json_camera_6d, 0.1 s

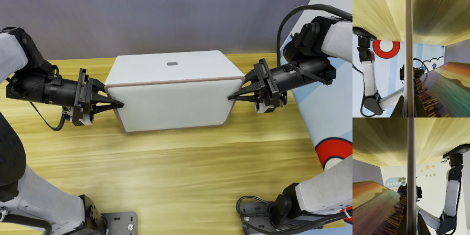R 136 -56 499, -91 28 32, 8 85 -52, 11. L -134 -36 480, 89 14 44, -12 -85 51, 11. Camera 590, 3 -44 -90
{"right": {"position": [0.136, -0.056, 0.499], "rotation": [0.416, 0.446, 0.793, 0.082, 0.850, -0.521], "gripper": 0.011}, "left": {"position": [-0.134, -0.036, 0.480], "rotation": [-0.441, 0.509, 0.739, -0.119, -0.849, 0.514], "gripper": 0.011}}

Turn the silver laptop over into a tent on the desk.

{"right": {"position": [0.139, -0.056, 0.502], "rotation": [0.412, 0.665, 0.623, -0.006, 0.685, -0.728], "gripper": 0.000}, "left": {"position": [-0.131, -0.035, 0.482], "rotation": [-0.393, 0.719, 0.573, -0.204, -0.676, 0.708], "gripper": 0.000}}
